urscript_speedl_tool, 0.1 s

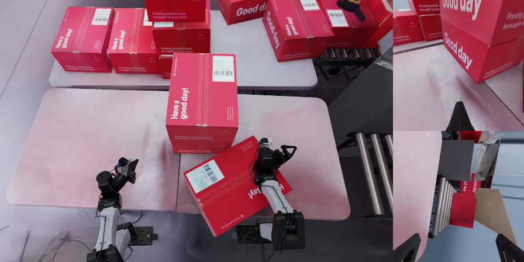R 441 1031 367, 87 19 46, 16 -98 11, 94. L -278 1056 332, 47 28 84, 88 -1 -48, 0. Camera 1248, 1 91 42, 100 -1 0

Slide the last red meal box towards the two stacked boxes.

speedl(in_tool([0.002, -0.002, -0.013, 0.00, 0.00, 0.00]), a=5) # right
rq_move(1) # right
speedl(in_tool([0.000, 0.000, 0.000, 0.00, 0.00, 0.00]), a=5) # left
rq_move(255) # left
